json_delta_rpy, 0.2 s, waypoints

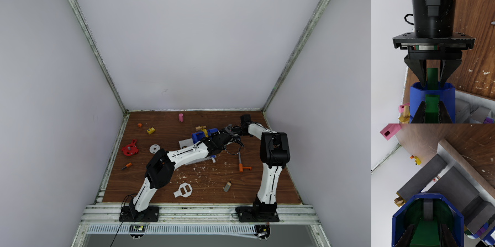R 437 -152 114, 10 93 -36, -69 -19 -70, 32. L 377 -143 169, 74 -30 -60, -67 -19 -72, 16. Camera -130 49 910, 64 2 -77, 0 -100 -2

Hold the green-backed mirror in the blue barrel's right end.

{"right": {"position": {"x": 0.0, "y": 0.1, "z": 0.0}, "grip": 0.33}, "left": {"position": {"x": 6.4, "y": 2.1, "z": -7.0}, "rotation": {"roll": 0.3, "pitch": 0.7, "yaw": -0.3}, "grip": 0.00}}
